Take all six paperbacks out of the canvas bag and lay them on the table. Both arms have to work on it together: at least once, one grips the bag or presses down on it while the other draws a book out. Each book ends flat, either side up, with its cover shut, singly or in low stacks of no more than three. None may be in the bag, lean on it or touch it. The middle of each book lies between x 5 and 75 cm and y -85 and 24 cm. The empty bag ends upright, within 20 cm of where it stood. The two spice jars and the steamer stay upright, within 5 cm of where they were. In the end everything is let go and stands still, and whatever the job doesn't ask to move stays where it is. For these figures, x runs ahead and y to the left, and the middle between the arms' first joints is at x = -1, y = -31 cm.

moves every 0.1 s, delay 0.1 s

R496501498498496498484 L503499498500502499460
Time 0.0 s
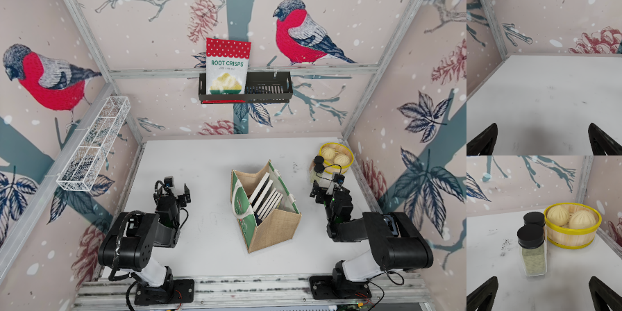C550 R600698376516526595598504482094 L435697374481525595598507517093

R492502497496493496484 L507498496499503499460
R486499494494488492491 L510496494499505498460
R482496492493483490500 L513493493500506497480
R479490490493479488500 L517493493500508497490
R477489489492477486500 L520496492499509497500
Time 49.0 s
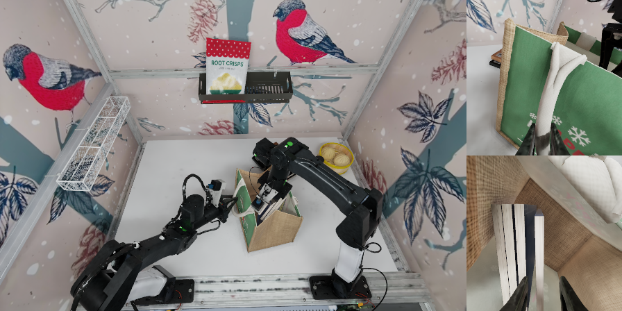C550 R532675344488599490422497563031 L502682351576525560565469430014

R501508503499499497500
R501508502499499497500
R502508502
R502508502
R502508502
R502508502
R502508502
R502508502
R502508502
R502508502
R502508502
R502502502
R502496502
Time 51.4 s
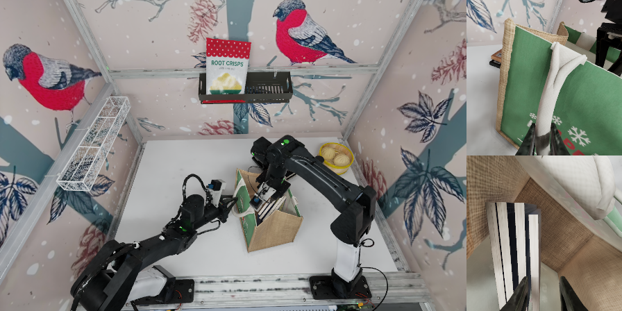C550 R531675345489599488422499563031 L502682351576525560565469430014

R501508502
R501507502
R501507502
R501507502
R501507502
R501507502
R501508502
R501507502
R501507502
R501507502
R502507501
R504506500501500500500
R506506498
R507505496
R506503497
R505501498
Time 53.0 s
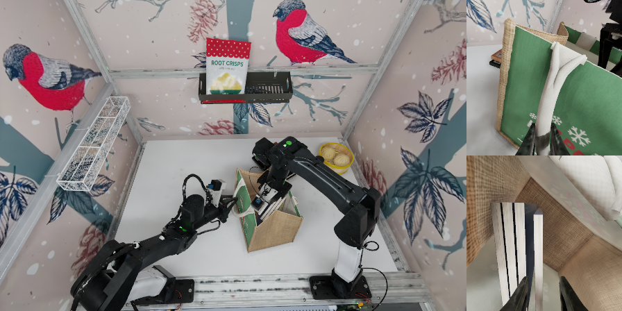C550 R532675344488599489422498563031 L502682351576525560565469430014

R505497498501500500500
R505493498502500502500
R505491498503500503500
R505487498504500504500
R503487500504500504500
R501486501505500504500
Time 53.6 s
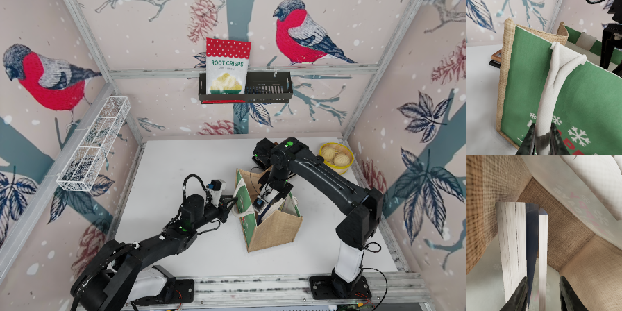C550 R533675344488599489422498563031 L502682351576525560565469430014

R498487503504500504500
R496488504504500504500
R495489505504500504500
R495490504504500503500
R496491503503500503500
R497492503503500503500
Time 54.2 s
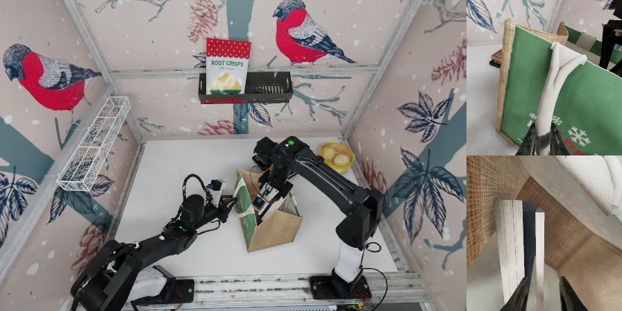C550 R533674344488599491422496563031 L502682351576525560565469430014

R498492503503501503500
R498492503503500503500
R497492502503500503500
R498492502502500503500
R498493501
R499494500
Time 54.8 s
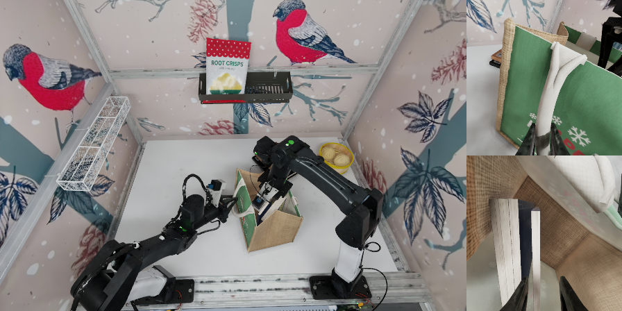C550 R532674345487599492422494562031 L502682351576525560565469430014

R500496499
R500496499
R500496499
R500497499
R500497499
R500498499
hold
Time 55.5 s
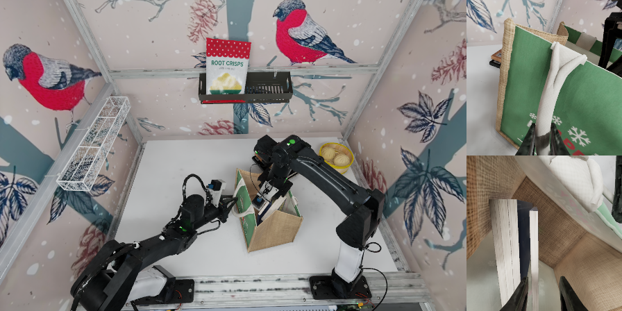C550 R532673345485599493422493562031 L502682351576525560565469430014

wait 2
R501502500
R502505500499500499500
R502507500498500499500
R501510500497500498500
R500512499496500498500
R500514499495500497500
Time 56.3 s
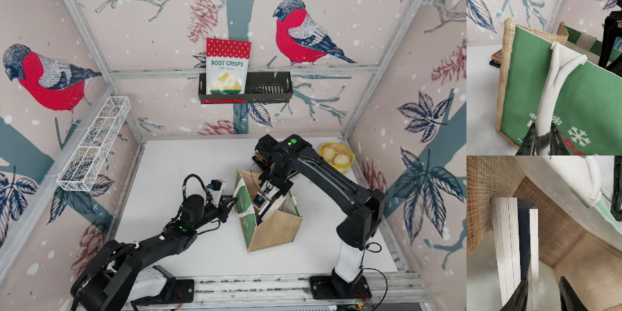C550 R532672346484599493422492563031 L502682351576525560565469430014

R500517499494500497500
R501519499493500496500
R500523499493500495500
R500525499494500495500
R500527498494499495500
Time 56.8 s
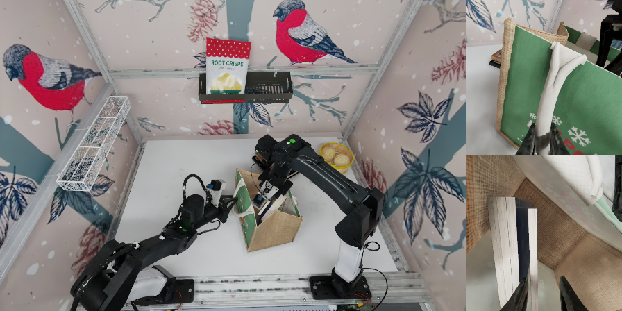C550 R532674346485598491422494563031 L502682351576525560565469430014

R499527499495500496500
R501524498496500497469
R504520496497500497469
R504516496497500497488
R503515497497500497493
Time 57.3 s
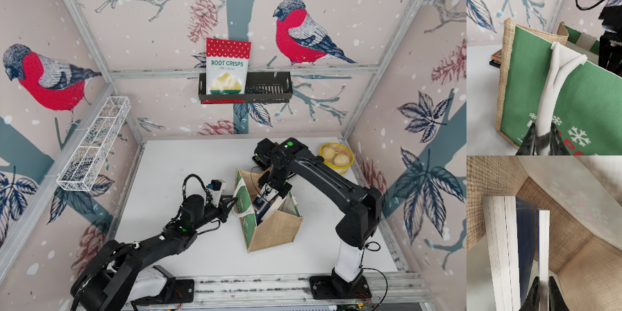C550 R532677345486598489422496563008 L502682351576525560565469430014

R502515497496500497493
R502514498496500497493
R503508497498500498493
R504501496499500499493
R505491495502500501493
R506481494504501503493
R507467492508501505493
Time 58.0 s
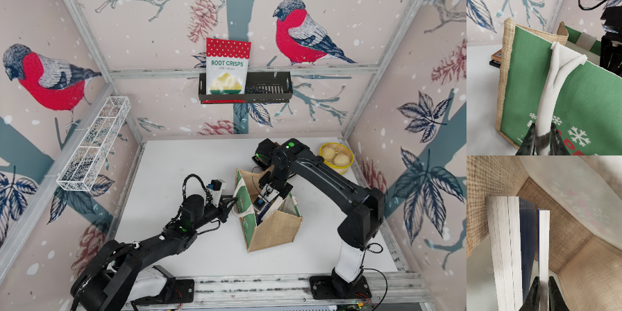C550 R533677345485598490422494563008 L502682351576525560565469430014

R509456492511501508493
R510447492513502510493
R510441494515502511493
R511436495518503513493
R513435495519503514493
